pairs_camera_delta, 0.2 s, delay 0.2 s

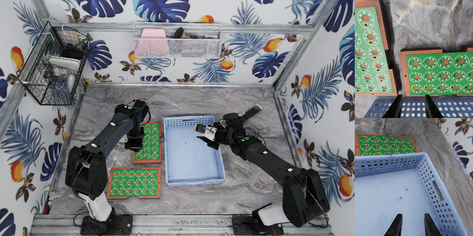R 103 71 941, -69 -6 72, 30 -93 21, 29. L -178 127 940, -4 59 81, 3 -81 59, 29. Camera 981, 2 -55 -84

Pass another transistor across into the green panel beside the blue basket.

R: position x=+0 y=+0 z=+0 rotation rx=+0.1 ry=+0.0 rz=-0.1 grip=+1 | L: position x=-8 y=-12 z=-16 rotation rx=+2.0 ry=+1.1 rz=-0.1 grip=+1
